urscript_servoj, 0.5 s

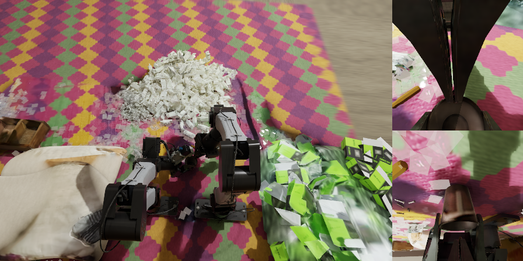R joints 7 86 54 -70 -30 68, 183 -26 86, -25 48 -84, -90 -43 2, 3. L joints 2 58 9 -10 58 54, 173 -4 51, 29 -84 -46, -94 -34 3, 51. Camera -179 -30 907, 51 1 -86, 7 -100 2
servoj([0.1196, 1.5089, 0.9478, -1.2299, -0.5272, 1.1905]) # right
rq_move(246) # right
servoj([0.0312, 1.0163, 0.1510, -0.1786, 1.0111, 0.9426]) # left
rq_move(113) # left

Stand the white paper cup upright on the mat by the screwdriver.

servoj([0.1671, 1.4900, 0.9160, -1.1916, -0.5655, 1.2487]) # right
rq_move(255) # right
rq_move(119) # left
